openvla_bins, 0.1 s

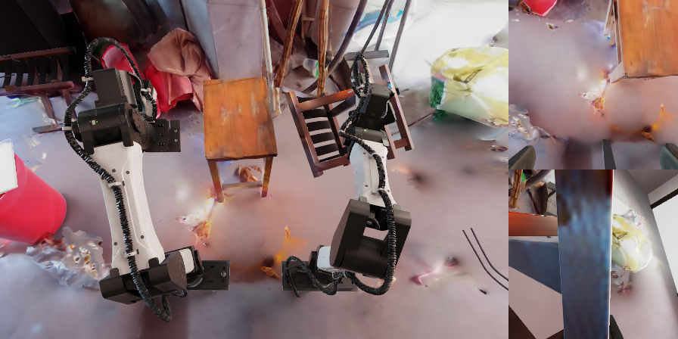R 346 -173 809, 52 -44 73, 72 -23 -65, 19. L -230 -72 676, -3 -3 100, 100 -2 3, 94. Camera 821, 0 -45 -89

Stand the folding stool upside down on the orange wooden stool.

124 120 118 133 133 123 0 128 128 128 128 128 128 255
